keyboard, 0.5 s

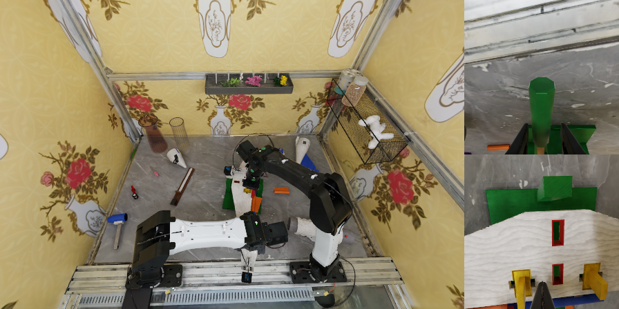R 66 722 433, -16 98 13, 21 -10 97, 0. L 58 747 195, 2 98 18, -99 -1 15, 31. Camera 849, 0 77 64, 100 0 0

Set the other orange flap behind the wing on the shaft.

R> d42 r28 w15 k6 e19 l1 z42 L> a1 r34 s5 l1
